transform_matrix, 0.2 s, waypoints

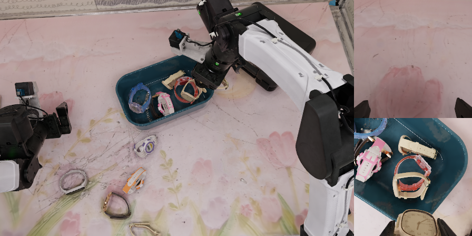R 411 -105 126, 18 24 -95, 84 -55 3, 42. L 380 304 61, 86 2 -52, 3 -100 1, 89. Camera -20 -24 813, 42 -1 -91, -6 -100 -2
right matrix: 0.514 0.837 0.184 0.411 0.803 -0.546 0.238 -0.105 0.300 0.026 -0.954 0.126; gripper: 0.042
left matrix: 0.517 0.027 0.856 0.380 0.020 -1.000 0.020 0.304 0.856 0.007 -0.517 0.061; gripper: 0.089

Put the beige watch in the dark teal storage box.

right matrix: 0.616 0.766 0.186 0.441 0.738 -0.643 0.206 -0.047 0.278 0.010 -0.961 0.109; gripper: 0.038
